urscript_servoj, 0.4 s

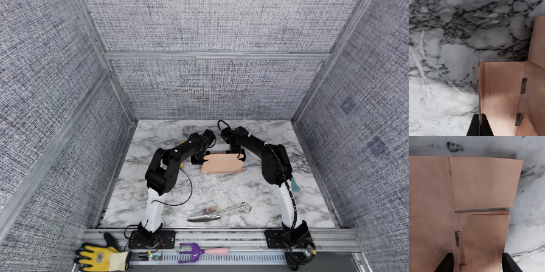R joints 29 135 112 -74 6 26, 381 -113 20, -5 -15 -99, 5 -99 15, 47. L joints -31 122 94 -57 -4 -33, 370 92 35, 12 1 -99, 4 -100 -1, 2. Camera -124 72 881, 64 0 -77, 0 -100 0
servoj([0.5037, 2.3514, 1.9568, -1.2841, 0.1058, 0.4618]) # right
rq_move(127) # right
servoj([-0.5451, 2.1328, 1.6469, -0.9958, -0.0731, -0.5845]) # left
rq_move(250) # left

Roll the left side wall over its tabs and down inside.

servoj([0.5088, 2.3676, 1.9541, -1.2744, 0.1060, 0.4648]) # right
rq_move(255) # left
